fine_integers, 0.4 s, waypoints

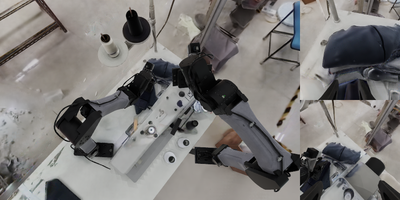R 327 -110 306, 70 10 -71, 14 -99 1, 89. L 388 51 59, 69 -27 -68, -37 -93 -1, 34. Camera 48 5 890, 25 4 -97, 5 -100 -2
32653,-10993,30559,-28518,-2117,-11839,8950,38805,5078,5861,27005,-5271,11882,3449

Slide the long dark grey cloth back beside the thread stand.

32667,-10980,30551,-28531,-2101,-11832,8974,44125,4402,7743,25122,-5654,14087,2106
